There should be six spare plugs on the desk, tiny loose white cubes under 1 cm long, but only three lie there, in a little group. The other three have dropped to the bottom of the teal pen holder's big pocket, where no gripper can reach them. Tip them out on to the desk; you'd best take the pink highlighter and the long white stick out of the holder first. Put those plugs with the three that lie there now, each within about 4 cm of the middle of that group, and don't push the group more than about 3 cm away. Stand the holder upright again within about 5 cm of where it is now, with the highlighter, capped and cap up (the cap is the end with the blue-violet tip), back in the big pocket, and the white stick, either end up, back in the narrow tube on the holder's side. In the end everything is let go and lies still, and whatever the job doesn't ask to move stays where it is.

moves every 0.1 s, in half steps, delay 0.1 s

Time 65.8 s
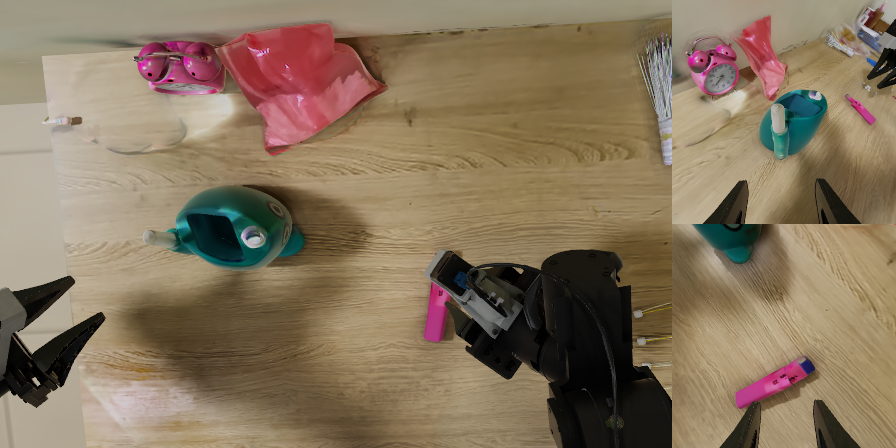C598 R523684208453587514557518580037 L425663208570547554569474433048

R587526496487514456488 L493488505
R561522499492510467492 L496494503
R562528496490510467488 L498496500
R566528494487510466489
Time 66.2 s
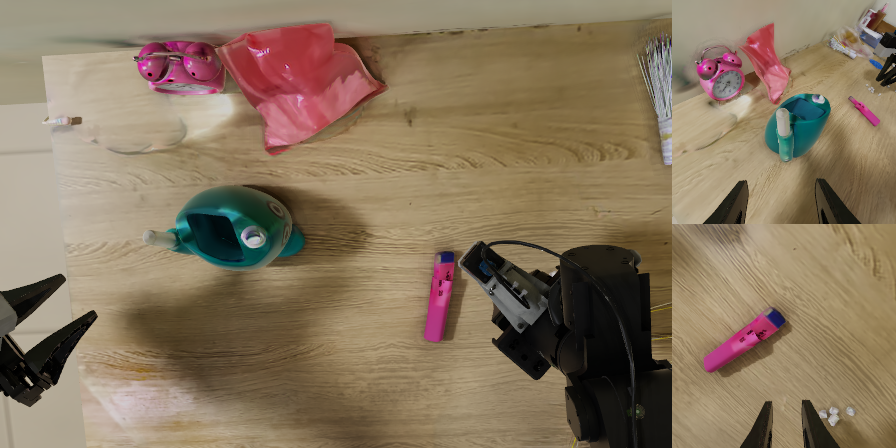C598 R535688206473596509565511575020 L424661209569546556570476433048

R555522498491510473494
R555524498491510473494
R550520497491508475495
R548520495491510475500
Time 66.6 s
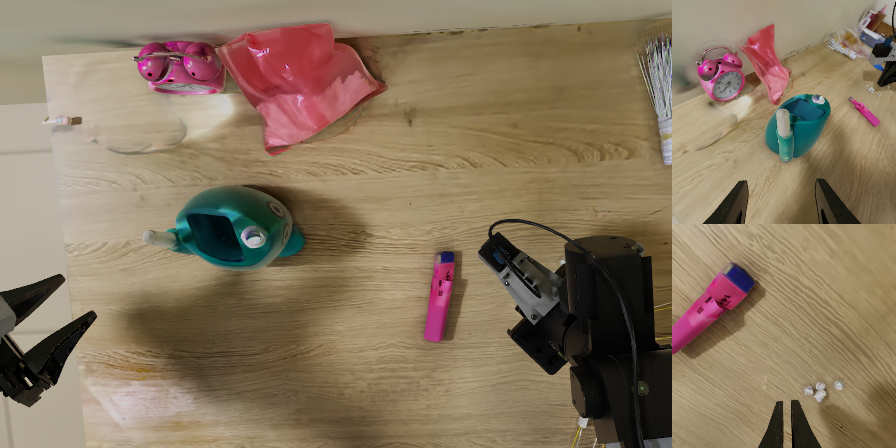C598 R544692205487599503569507572006 L424661209569545556570476433048

R536516497492508481500
R524516499495508487496
R516518501498506490500
R512518500499506494500
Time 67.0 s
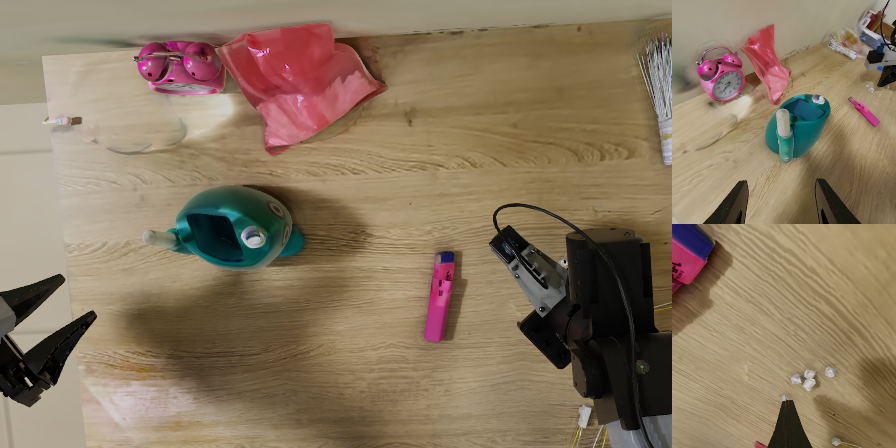C598 R549695204496600498571504570000 L424661209569545556570476433048

R510518500501504496500
R507520497
R504524491498504498504
R503530485495504497500
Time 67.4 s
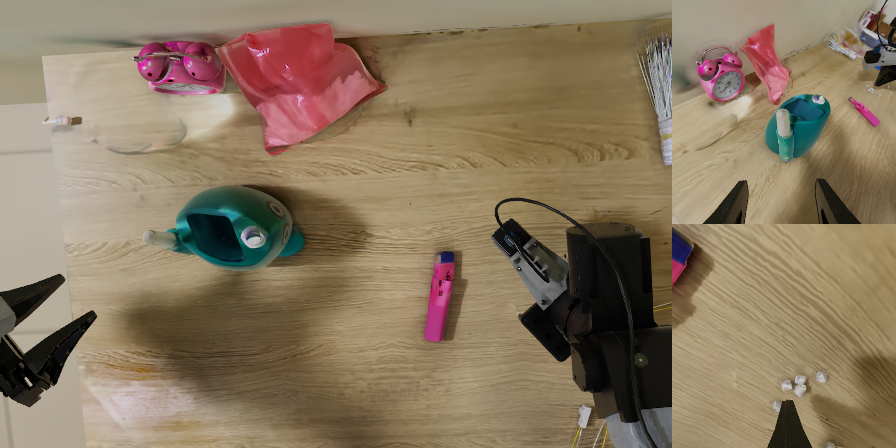C598 R550697206498600500572501570000 L424661209569545556570476433048

R503532483493504497500
R503526481494504499500
R501518482
R501514484
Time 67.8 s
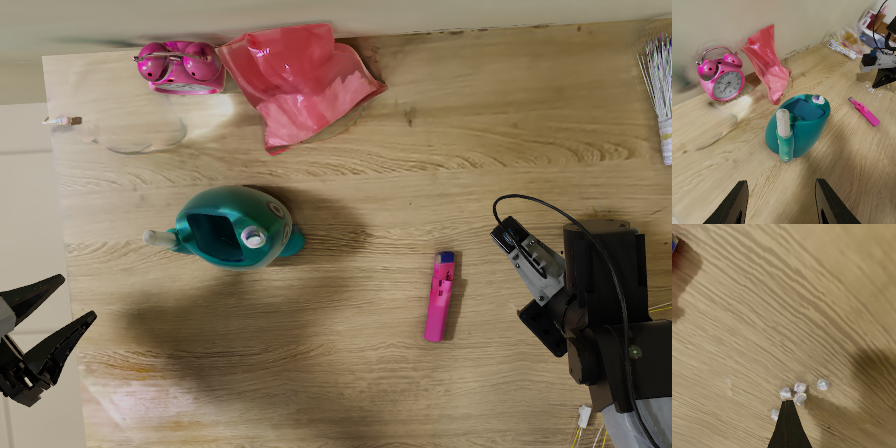C598 R550699206499600500572501569000 L424661209569545556570476433048

R501512484
R501512484
R501512484
R502508487
R501502494
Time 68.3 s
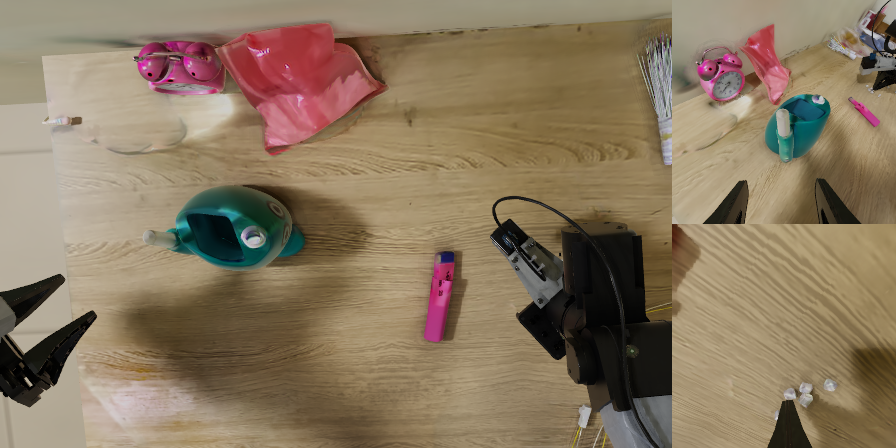C598 R550701204499600498573502569000 L424661209569545556570476433048

hold
hold
hold
hold
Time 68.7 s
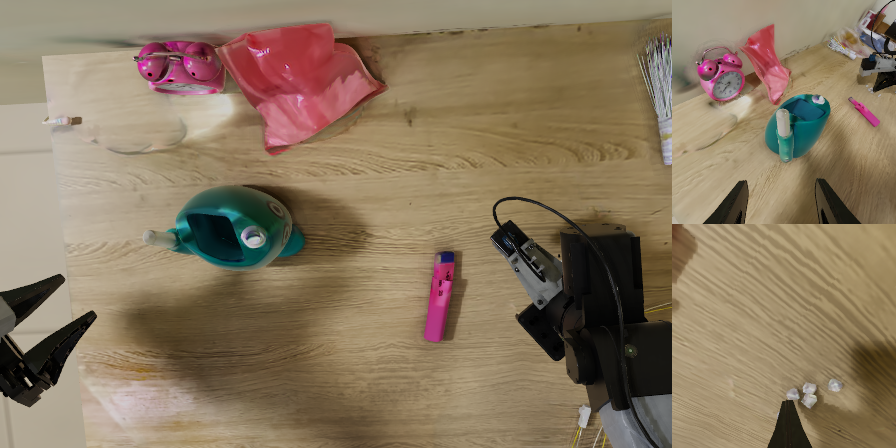C598 R550701204499600497573503568000 L424661209569545556570476433048

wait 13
R503502504
R505506505
R507508507
R510510508
R510508510
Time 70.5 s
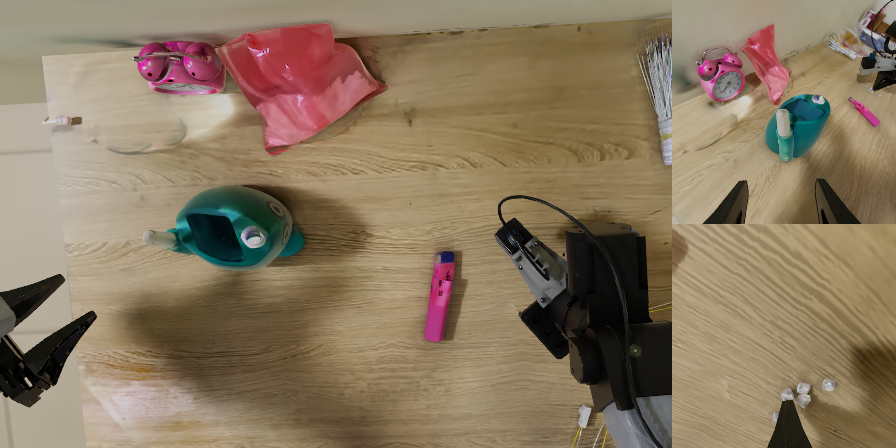C598 R551701205499600498574502567000 L424661209569545556570476433048

R510508512
R509508517
R510508519
R506510519
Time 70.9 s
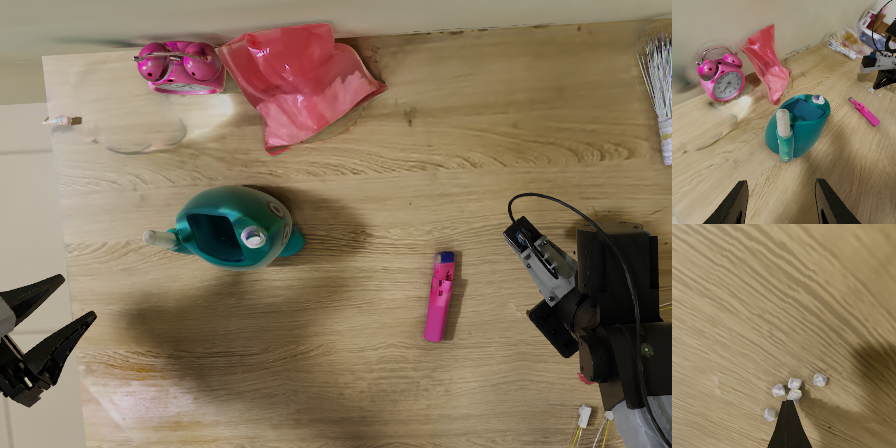C598 R553701205499600499575502567000 L424661209569545556570476433048

R502512512
R500516508496496499500
R497516507496496499500
R497492507496496499500
R495468505496496499500
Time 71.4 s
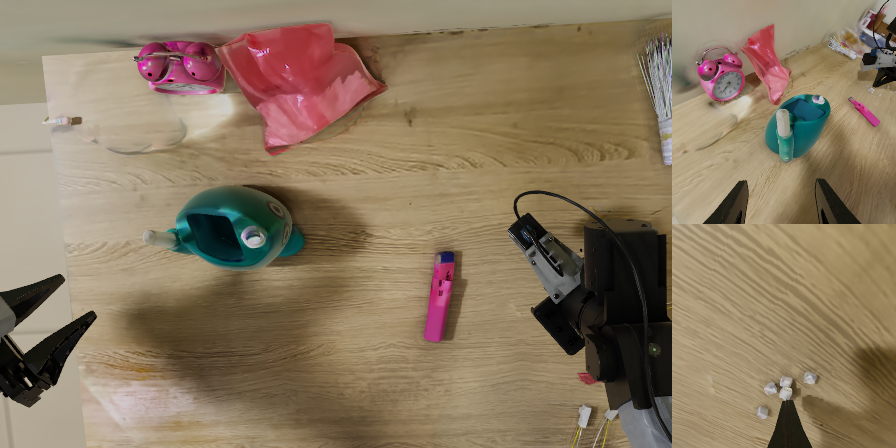C598 R554700206499600500574501567000 L424661209569545556570476433048

R481450510496504499514
R470440512498514498507
R454456517498530498506
R440476517496540499500
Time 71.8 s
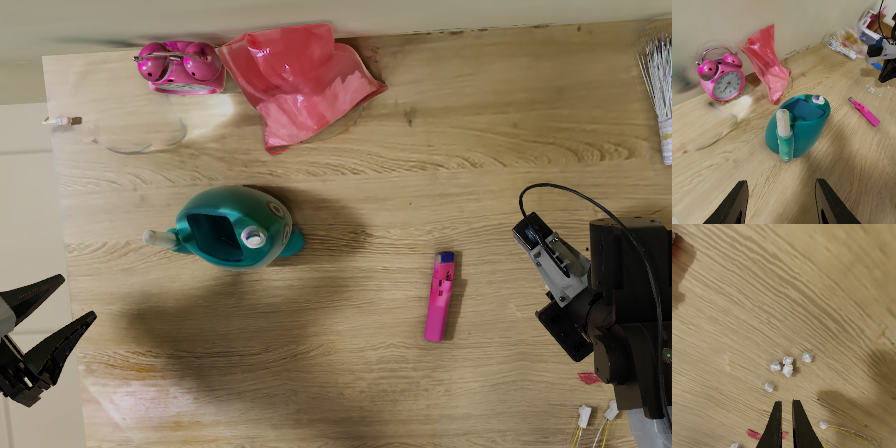C598 R553692206499600497577503564009 L424661209569545556570476433048

R436496514493548497510
R435512512489552498508
R434516508487554498511
R435514510487556498507
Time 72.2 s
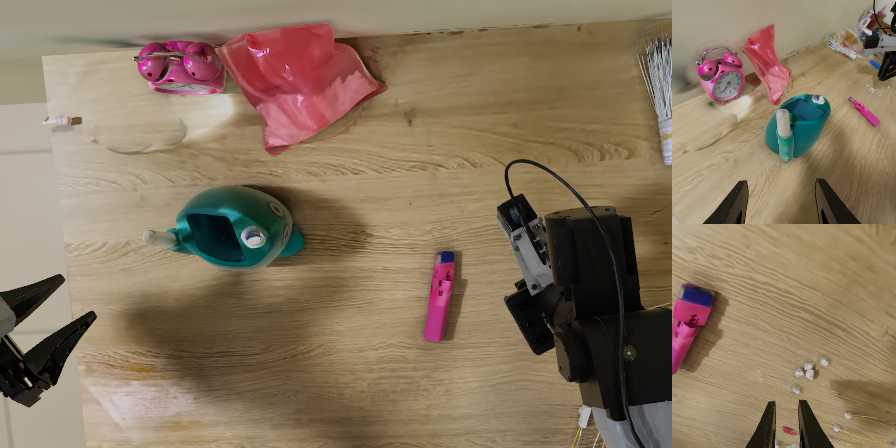C598 R544688208499600494588503547020 L424661209569545556570476433048

R435510510489556498510
R431512511489556498507
R429512510489556498510
R429514510488558500507
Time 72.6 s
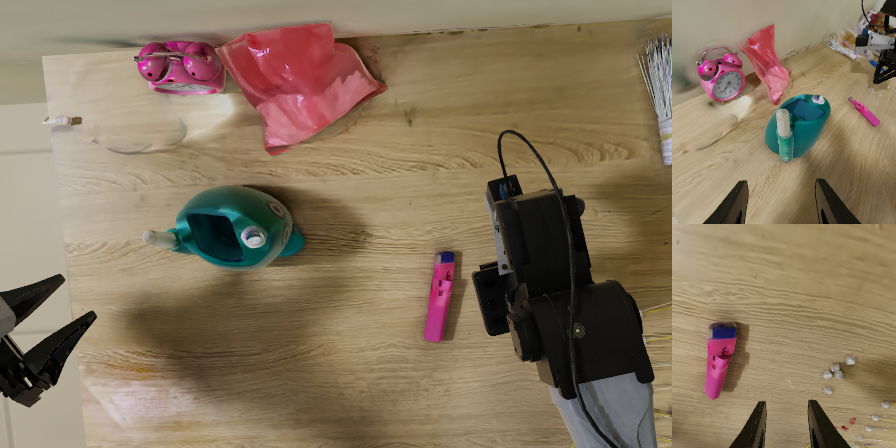C598 R535688210500600490597502523033 L424661209569545556570476433048

R430516507488554500510
R438518506490550500507
R444520505492542500500
R457526500492532501500
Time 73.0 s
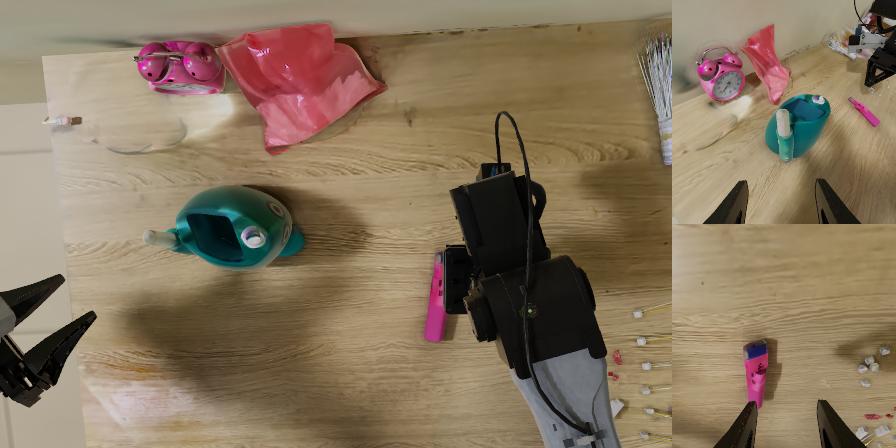C598 R527688211498599487600502499045 L424661209569545556570476433048

R467532498492522501500
R473534497492516501500
R475536497492512501500
R473536497494508501500
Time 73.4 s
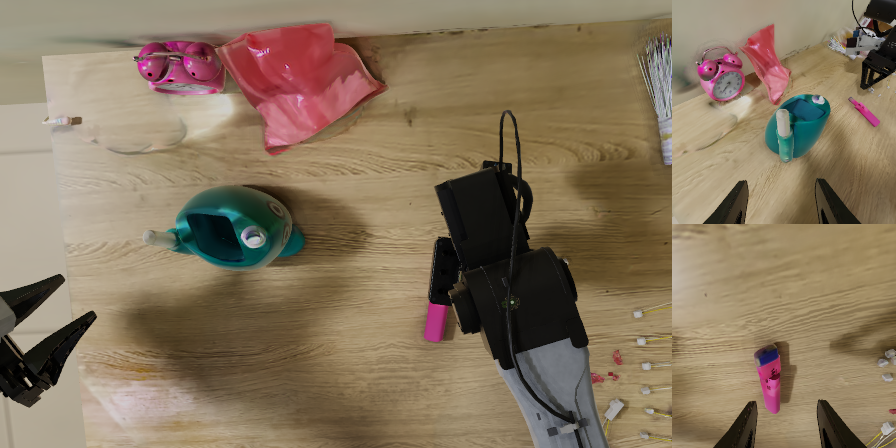C598 R524689211497599485599501487045 L424661209569545556570476433048

R473536497494508501500
R477534494494506499500
R480534492492504500500
R482530493492502500500
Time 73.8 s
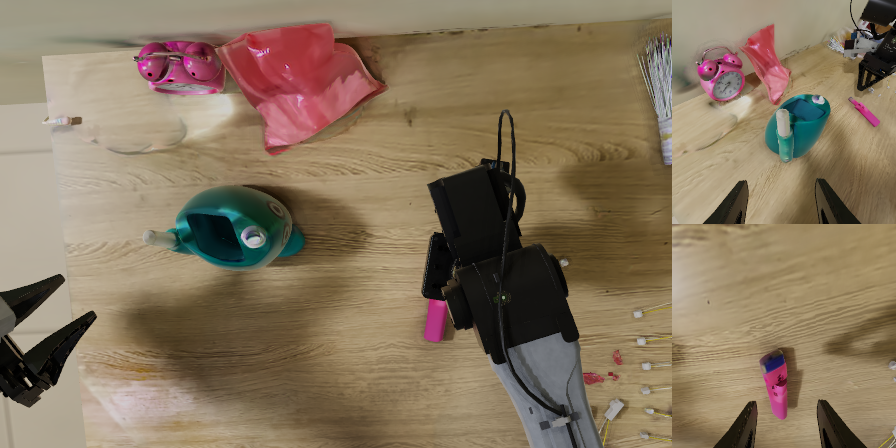C598 R522691212496599486599502484045 L424661209569545556570476433048

R484528493492502501500
R482526493494500501500
R482522493
R487520494
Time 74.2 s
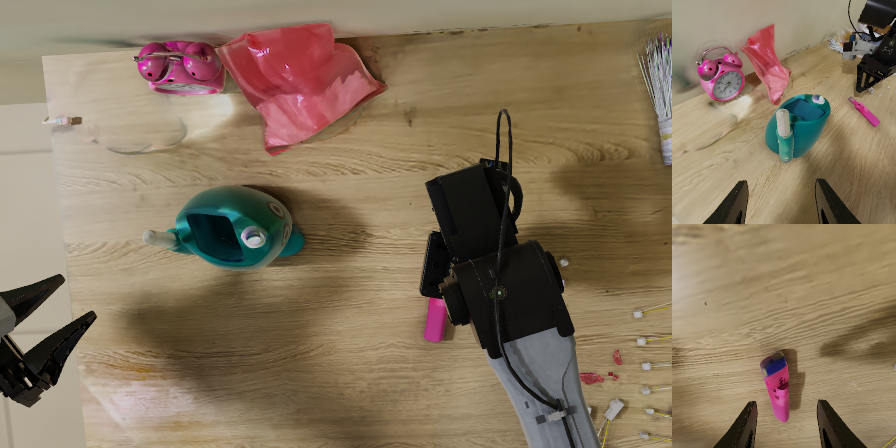C598 R522692211496599485599501483045 L424661209569545556570476433048

R491514496
R496506499
hold
hold
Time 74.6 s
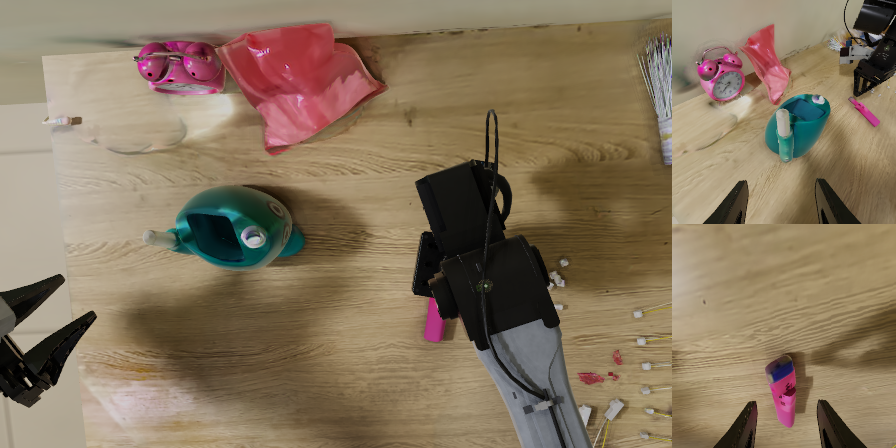C598 R520695211496598483599501483045 L424661209569545556570476433048

hold
R516498497502488500500
R531498492506476501500
R552496484508460500494
R564476482513450502494
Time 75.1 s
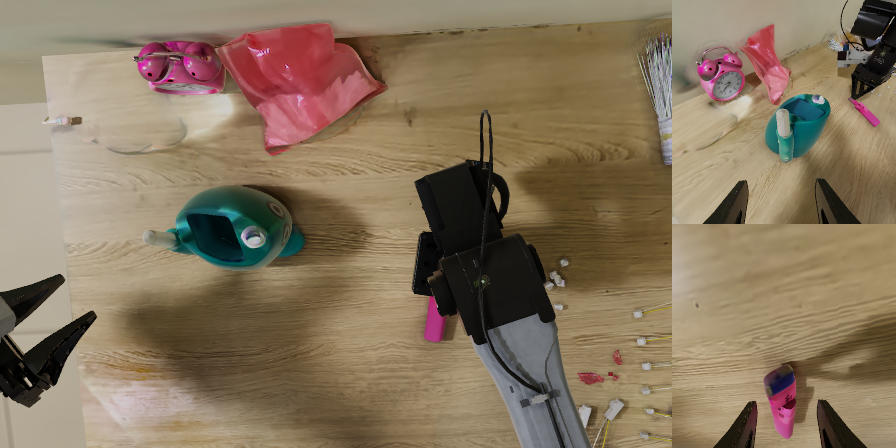C598 R521699209496598482599502489043 L424661209569545556570476433048

R576454494519444503488
R581450497521442502488
R580460493520440500488
R579468487518438499488
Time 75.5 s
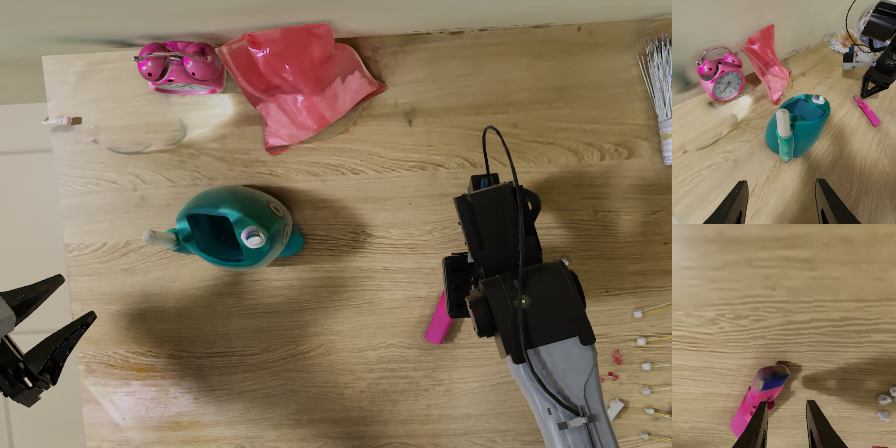C598 R530698207496599486599505512027 L424661209569545556570476433048

R579468485516436497488
R579468487518436499489
R575474490518440499492
R569482489516448497500
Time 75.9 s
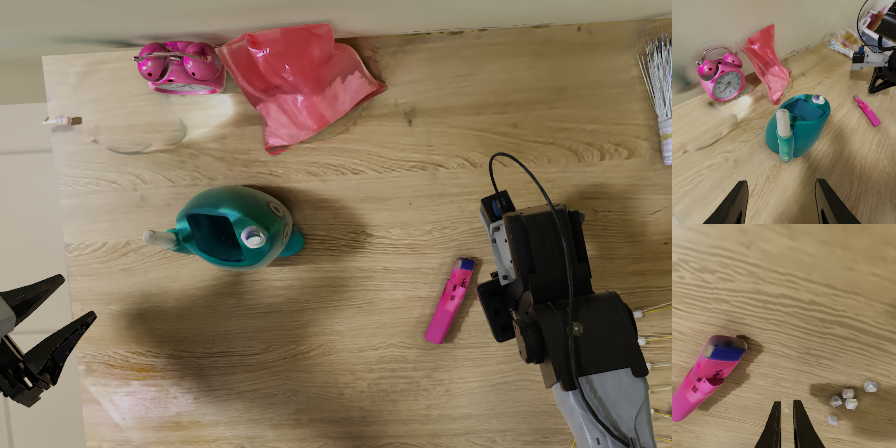C598 R540698205497600492592506539008 L424661209569545556570476433048

R557484489511458496500
R543492492507470497496
R532494498507480497500
R527494501507488497500
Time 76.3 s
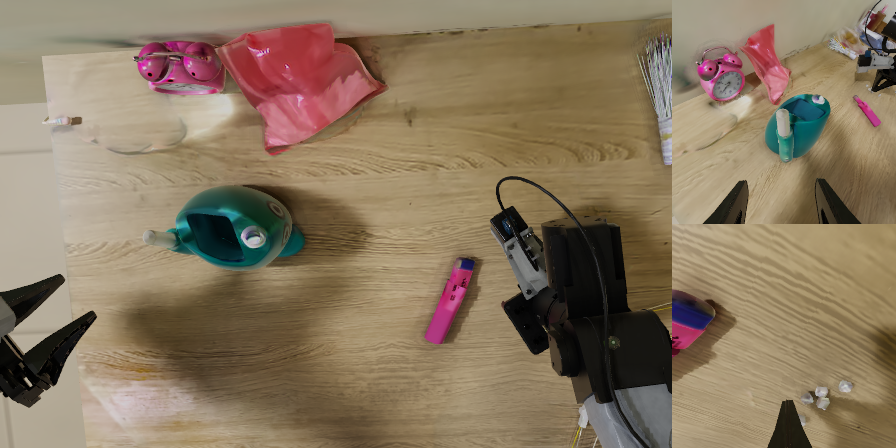C598 R547700204498600495583505555000 L424661209569545556570476433048

R526494499506492497500
R526496497506496497500
R526496497504496497504
R522498496
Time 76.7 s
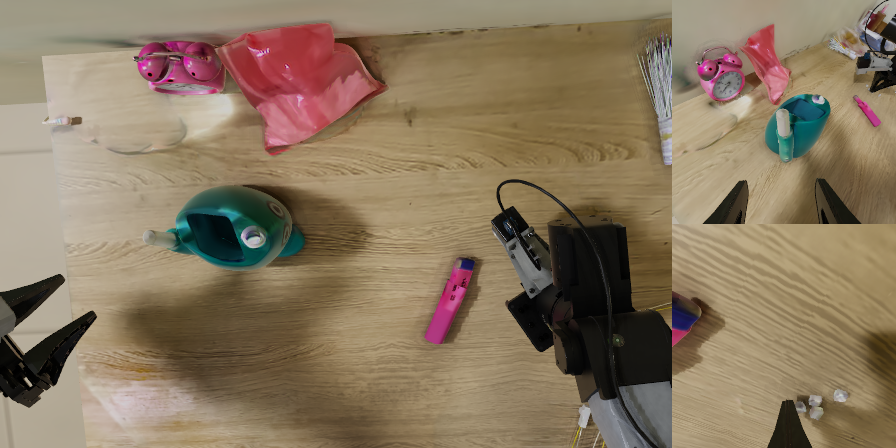C598 R548702205498600496581504558000 L424661209569545556570476433048

R520500496
R517502495
R517498493
R517496493
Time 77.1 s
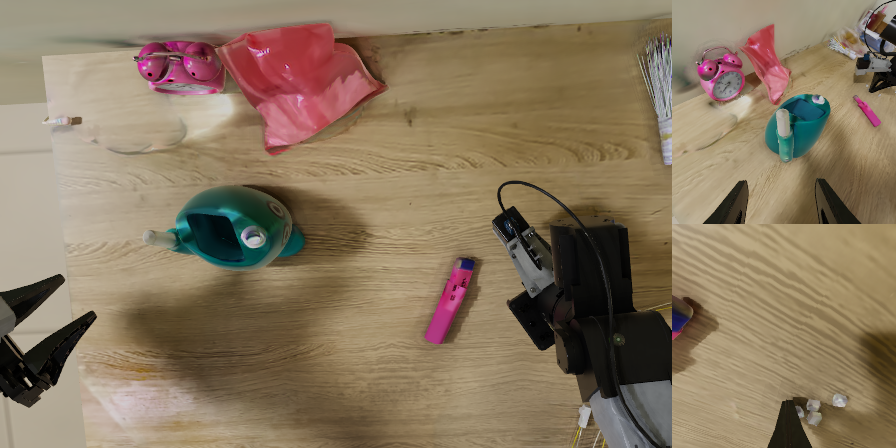C598 R548703205498600497581503559000 L424661209569545556570476433048

R517496495
R517496495
R517494495
R515494495
R510492498
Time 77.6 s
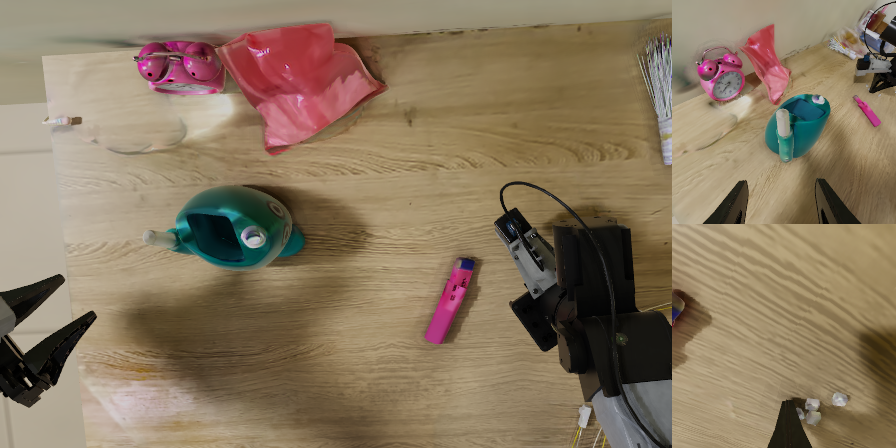C598 R549704205498600496581504559000 L424661209569545556570476433048

R504490501
R503488504
R501488504
R500490502
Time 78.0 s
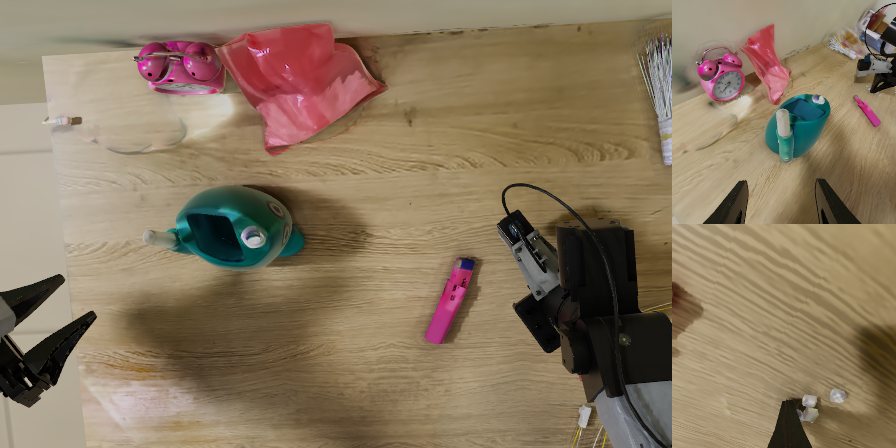C598 R550704204499600497580503559000 L424661209569545556570476433048

R500494502
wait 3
R500502500
R502504502
R502504502
R502504502
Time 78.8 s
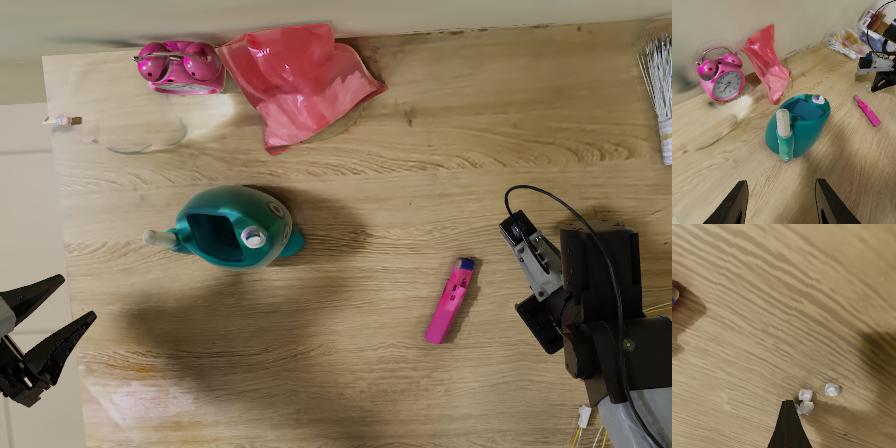C598 R551703205499600498581502559000 L424661209569545556570476433048

R503504504
R505504505
R508504509
R508504511
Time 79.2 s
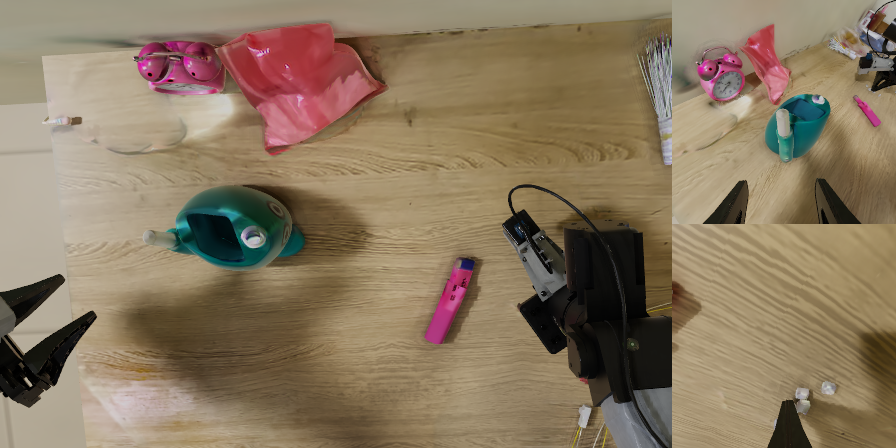C598 R552703205499600498581502559000 L424661209569545556570476433048

R509504513
R509504515
R507504517
R508504519
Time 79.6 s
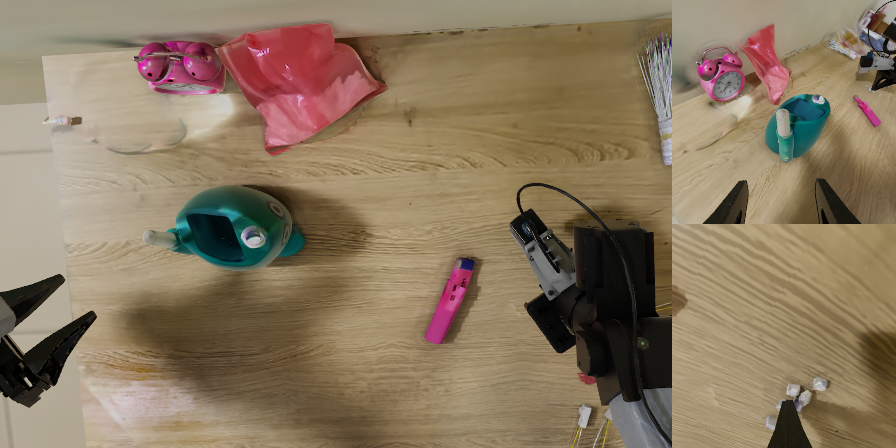C598 R553702205499600498581502559000 L424661209569545556570476433048

R505506515
R502510510
R499512506
R497512507
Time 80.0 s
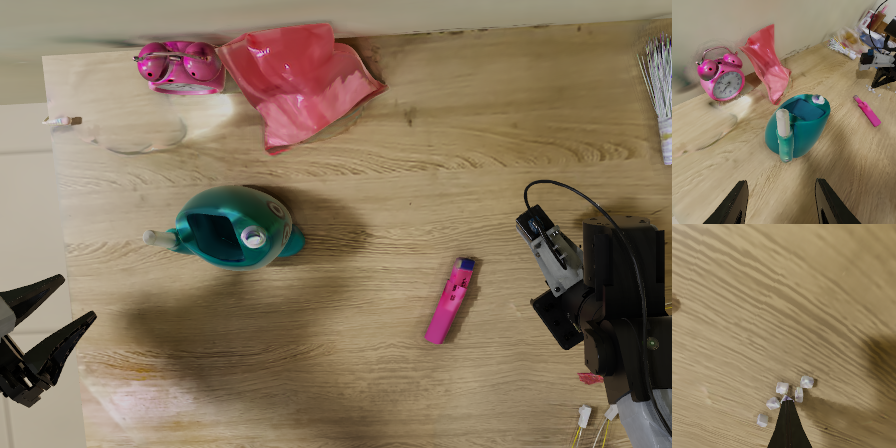C598 R554701207499600500581501559000 L424661209569545556570476433048

R497512505
R497512507
R497512505
R498512500
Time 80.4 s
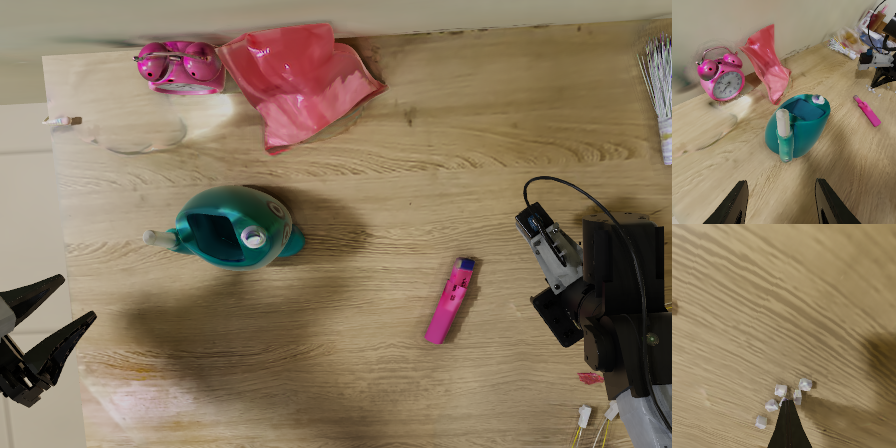C598 R554702207499600499581501559000 L424661209569545556570476433048

R498506500
hold
hold
hold
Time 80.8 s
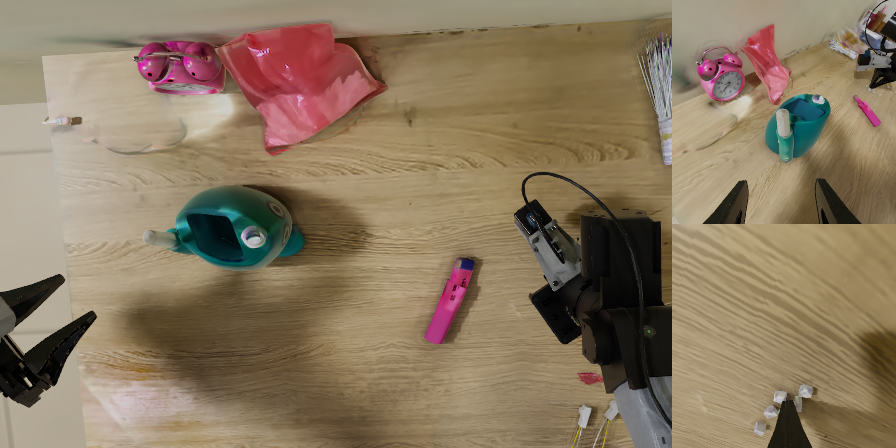C598 R554703207499600498581502559000 L424661209569545556570476433048

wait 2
R494474499500504500514
R487450498500506500506
R469442506500522498505
R447442512500538498500
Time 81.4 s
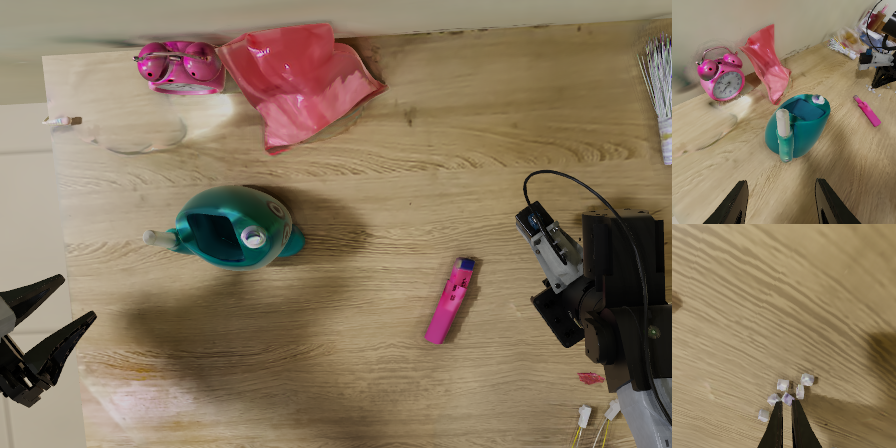C598 R554700206499600495581504558007 L424661209569545556570476433048

R430454515500550498512
R427472512495558497508
R430492507489562498513
R428500508489564498509
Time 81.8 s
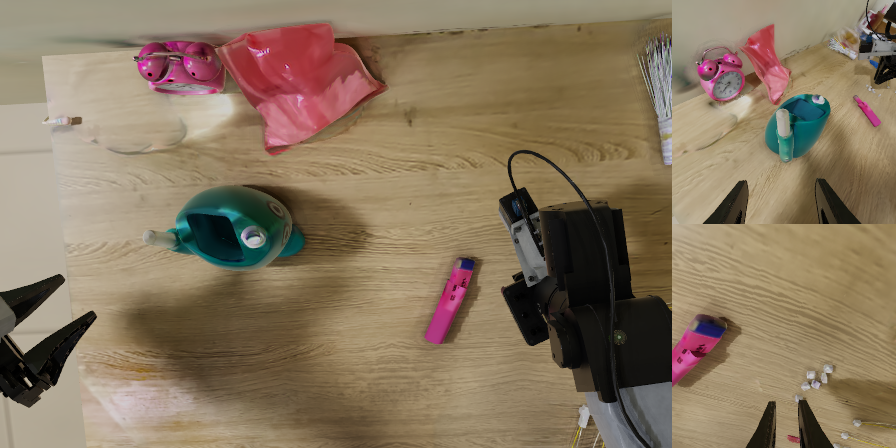C598 R543692208500600492591503542020 L424661209569545556570476433048

R427502510491566498513
R423502511492566500509
R442502507496550501500
R448504504496546501509
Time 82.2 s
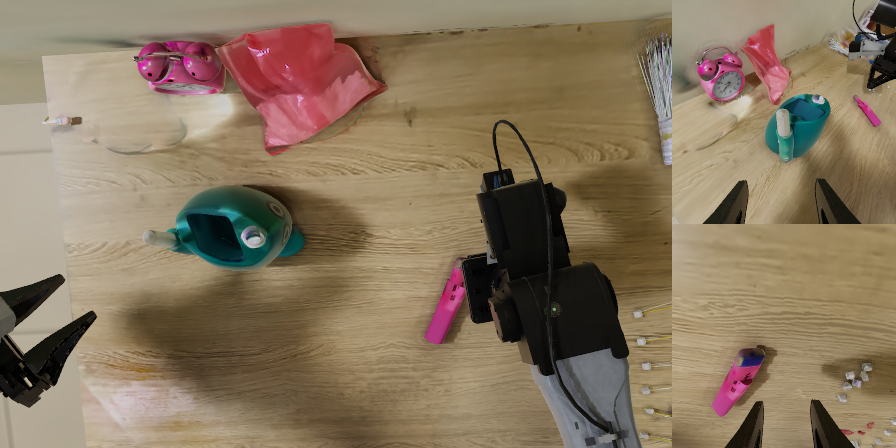C598 R533692210500599487599502516035 L424661209569545556570476433048

R453502501494542501509
R450502503494540501500
R458504502494532501500
R465508500496526503505
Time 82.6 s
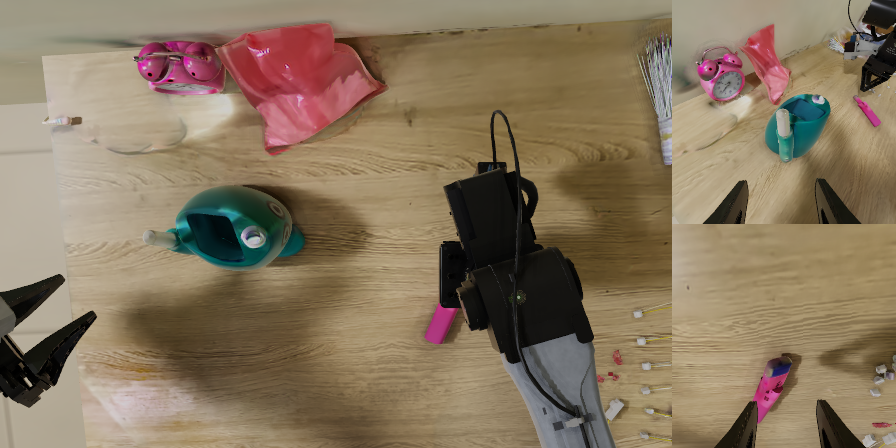C598 R526692211499599485600501498044 L424661209569545556570476433048

R473512499498520502505
R475514499498516502500
R477516496496514501500
R475518499496512503500
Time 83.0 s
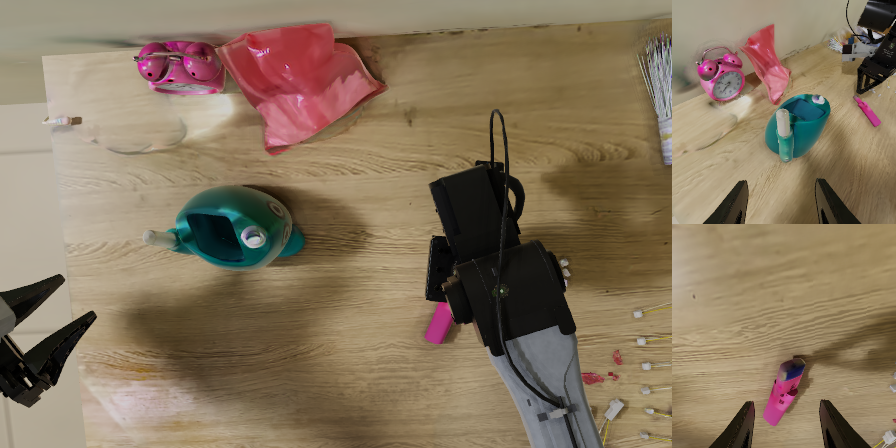C598 R523694211498599484599501490048 L424661209569545556570476433048

R475516499498512502500
R477514498498512502500
R480508500500510502500
R484506501500506502500
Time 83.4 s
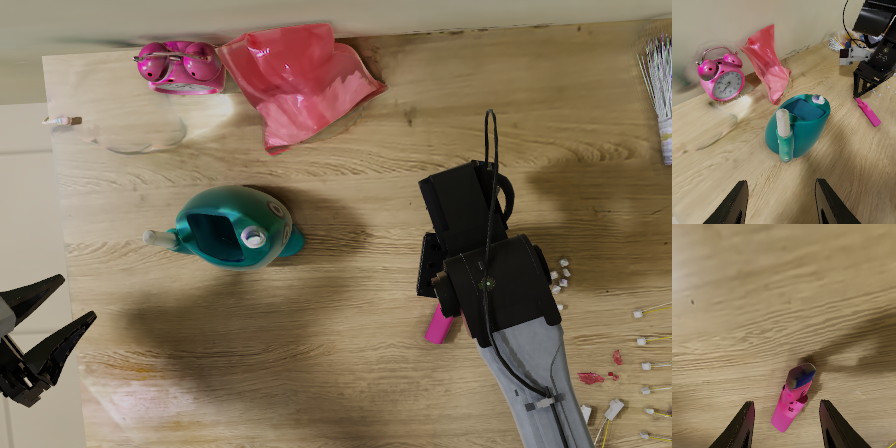C598 R522696210497598482599500486048 L424661209569545556570476433048

R486504503
R486502503
R488502500
R488502500
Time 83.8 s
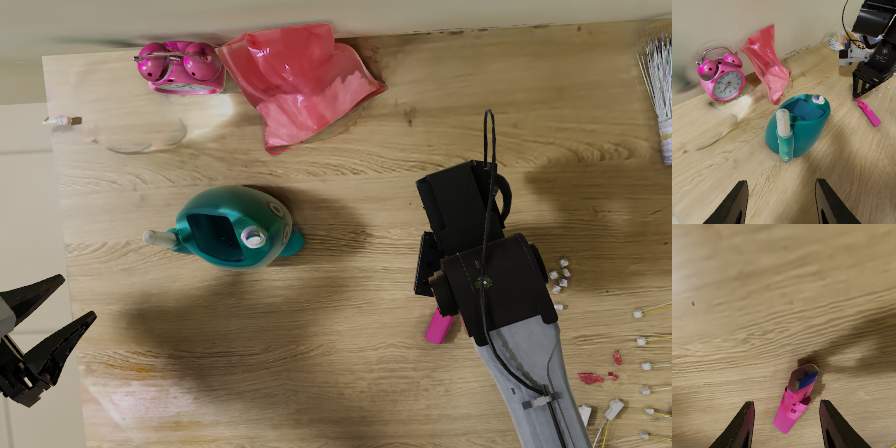C598 R521696210497598482599500485048 L424661209569545556570476433048

R490502500
R494502499
hold
hold
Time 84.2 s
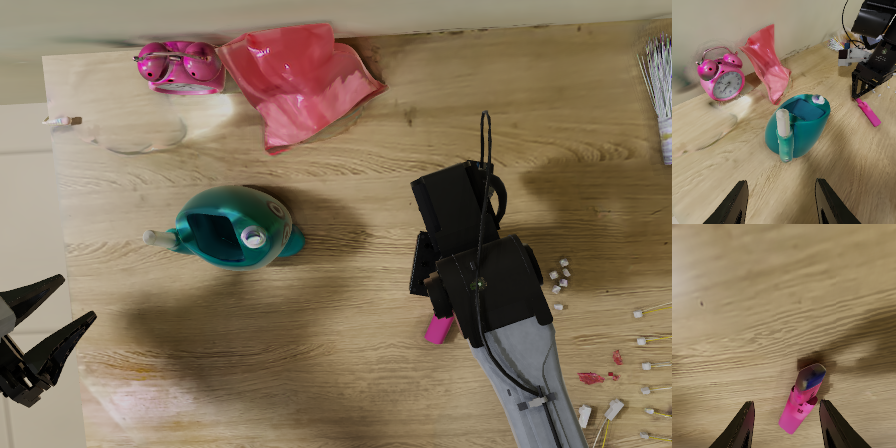C598 R520696210496598483599501484048 L424661209569545556570476433048

hold
hold
R510500498500512500500
R521498494500522500500
R530500488498530500500
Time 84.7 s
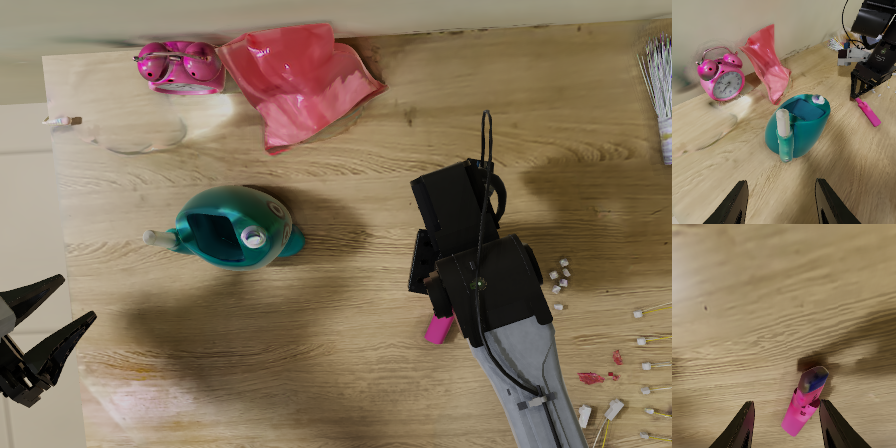C598 R519697211495599484598502482048 L424661209569545556570476433048

R537492483496534501500
R533482494502526502500
R526486495504518501500
R517494495504510501500
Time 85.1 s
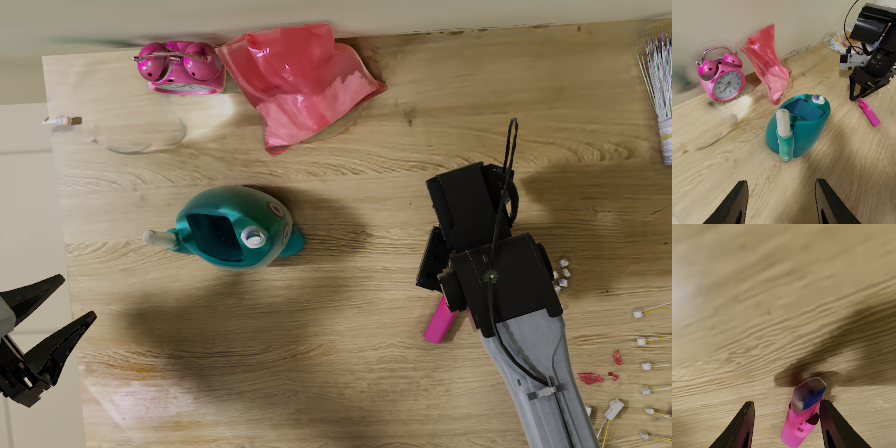C598 R522701210494598482595501469048 L424661209569545556570476433048

R513494493502506502500
R513500493
R513506493
R513508491
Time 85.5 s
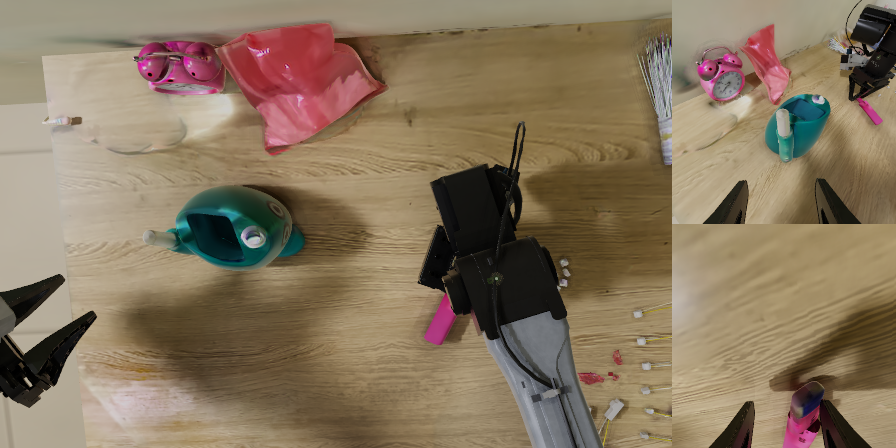C598 R522701210493598484594501467048 L424661209569545556570476433048

R513514491
R513518491
R513520491
R513520491
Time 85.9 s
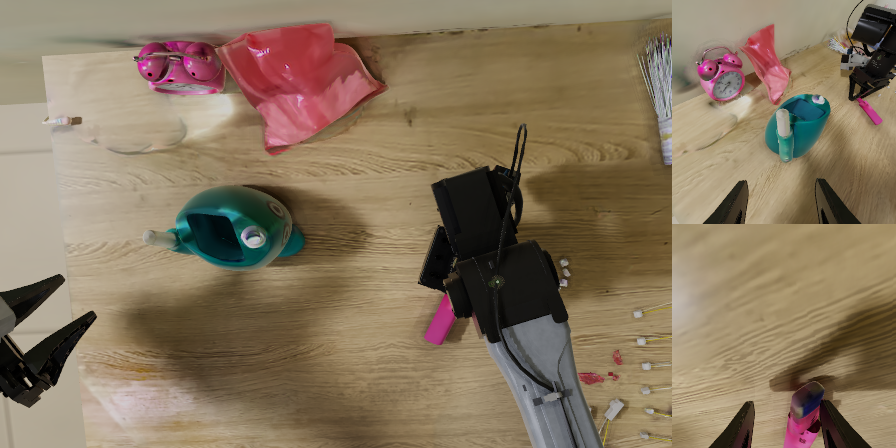C598 R522702210493599485594502467048 L424661209569545556570476433048

R513520491
R513520491
R513520491
R513520491
R513520491
R513520491496500499460
R513520491496500499460
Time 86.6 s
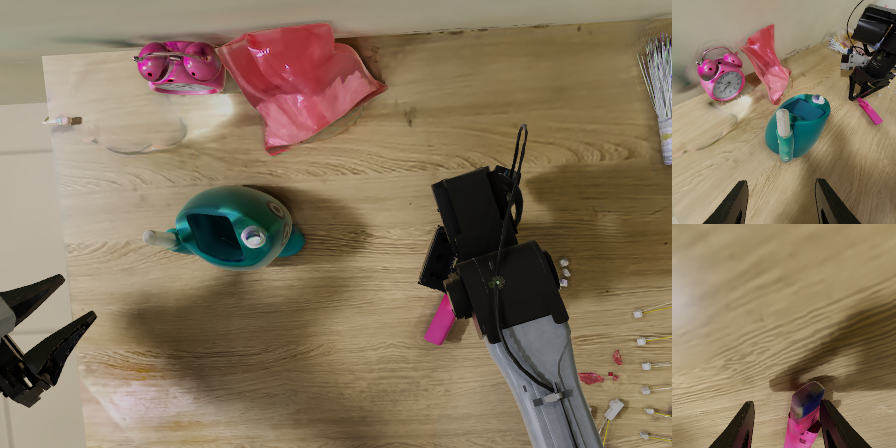C598 R523701210493599485594502466038 L424661209569545556570476433048

R510520490496500499479
R512522488494500499488
R512522488494500499488
R512522488494500499488
